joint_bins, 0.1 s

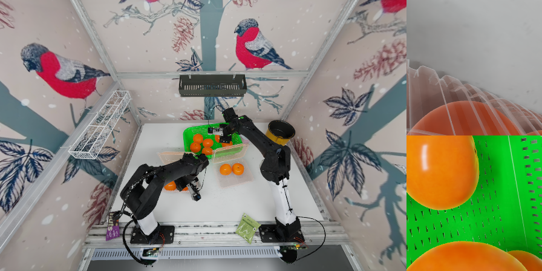R joints 25 134 128 -58 -7 -64, 503 -52 124, 34 32 -88, 94 -5 35, 71. L joints -40 103 65 -66 -17 102, 224 175 43, 0 36 -93, -58 76 30, 73. Camera -50 58 804, 64 0 -77, -1 -100 -1

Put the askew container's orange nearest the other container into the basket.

125 140 141 115 112 115 178 128 128 128 128 128 128 166
